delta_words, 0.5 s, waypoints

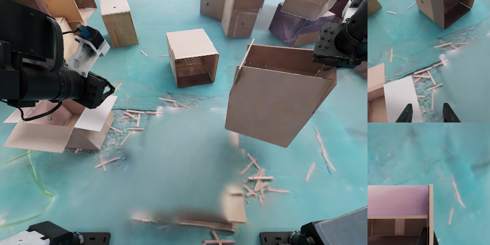R 326 226 310, 32 86 39, 88 -12 -45, 3. L -210 278 307, 18 70 69, 89 19 -42, 37. Camera 554, -1 82 57, 100 2 0

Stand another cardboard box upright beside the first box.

R left 140 down 19 near 20 tipaway 12 ccw 2 tipleft 23 close 3 L right 0 open 1
